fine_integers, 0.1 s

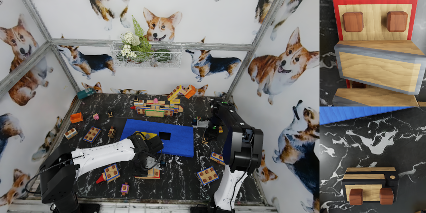R 386 -347 65, 0 0 -100, 96 -29 0, 85. L 182 24 67, 0 0 -100, -100 1 0, 63. Camera -49 -51 803, 65 0 -76, 2 -100 2
38595,-34726,6539,25235,18703,67,8514,18210,2421,6709,-22011,22338,-6,6326

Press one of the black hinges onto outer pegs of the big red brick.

38601,-34787,6429,25251,18677,41,8588,18214,2399,6725,-22015,22342,-15,2256
